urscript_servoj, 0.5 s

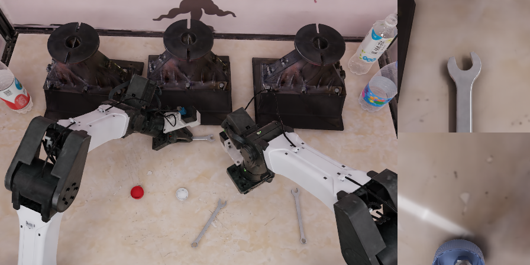R joints 33 105 68 -52 0 1, 276 -128 39, 2 1 -100, 53 -85 0, 33. L joints -22 130 81 -16 46 56, 402 21 16, 3 -77 -64, -100 -3 0, 8. Camera 2 1 873, 43 -1 -90, 1 -100 2
servoj([0.5796, 1.8371, 1.1895, -0.8995, -0.0013, 0.0100]) # right
rq_move(163) # right
servoj([-0.3778, 2.2668, 1.4182, -0.2839, 0.7988, 0.9733]) # left
rq_move(232) # left

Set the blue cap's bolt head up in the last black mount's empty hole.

servoj([0.5828, 1.8645, 1.1808, -0.8750, 0.0008, -0.0046]) # right
rq_move(162) # right
rq_move(255) # left
